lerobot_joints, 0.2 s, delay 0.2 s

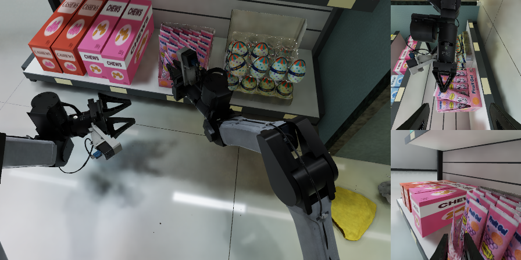R joints 26 135 88 52 -9 -3, 574 8 126, 80 59 10, 58 -81 7, 21. L joints -4 118 56 57 68 94, 439 123 84, 31 -95 -3, -2 3 -100, 76. Camera 9 -17 641, 56 -5 -83, -3 -100 4
{"right_j1.pos": 26.5, "right_j2.pos": 134.5, "right_j3.pos": 88.1, "right_j4.pos": 52.3, "right_j5.pos": -9.4, "right_j6.pos": -2.9, "right_grip.pos": 22, "left_j1.pos": -4.0, "left_j2.pos": 118.1, "left_j3.pos": 56.5, "left_j4.pos": 57.0, "left_j5.pos": 67.7, "left_j6.pos": 94.0, "left_grip.pos": 82}

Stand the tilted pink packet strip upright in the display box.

{"right_j1.pos": 27.1, "right_j2.pos": 135.6, "right_j3.pos": 90.1, "right_j4.pos": 51.6, "right_j5.pos": -8.5, "right_j6.pos": -2.9, "right_grip.pos": 22, "left_j1.pos": -4.0, "left_j2.pos": 118.1, "left_j3.pos": 56.5, "left_j4.pos": 57.0, "left_j5.pos": 67.7, "left_j6.pos": 94.0, "left_grip.pos": 82}
